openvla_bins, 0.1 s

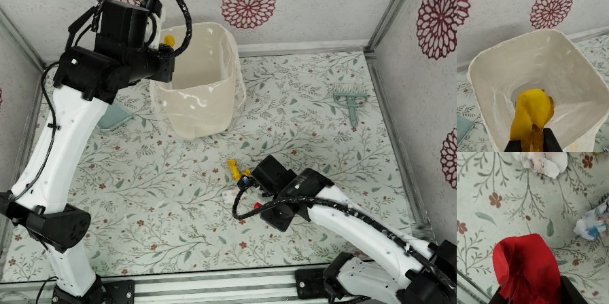R 117 151 817, -9 33 94, 54 -78 33, 37. L -136 -204 702, 26 -35 90, 96 22 -19, 19. Camera 888, -1 -43 -90

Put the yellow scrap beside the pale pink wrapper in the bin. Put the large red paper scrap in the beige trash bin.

120 112 120 135 124 134 0 134 124 145 128 128 131 0
